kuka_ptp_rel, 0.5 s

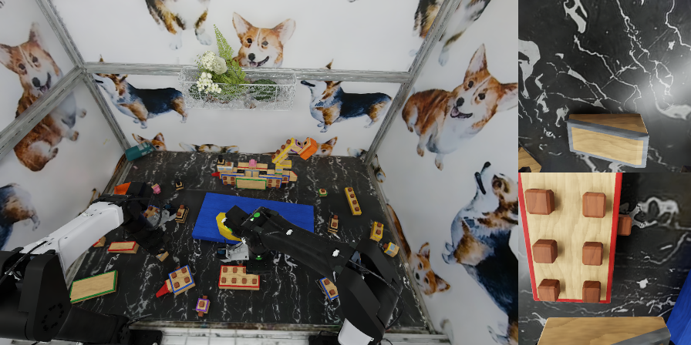R joints 49 101 77 -66 0 -41, 207 -57 87, 0 -1 -100, 100 5 0, 63. L joints -3 88 58 -56 3 30, 269 282 72, 7 -6 -100, -54 -84 1, 85. Camera -49 -51 803, 65 0 -76, 2 -100 2

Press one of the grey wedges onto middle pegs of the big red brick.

R: PTP_REL {A1 4.85, A2 2.28, A3 -0.80, A4 2.70, A5 -0.10, A6 4.14}
R: GRIP(21.8)
L: PTP_REL {A1 0.01, A2 -0.31, A3 -0.30, A4 0.39, A5 -0.06, A6 0.13}
L: GRIP(86.0)
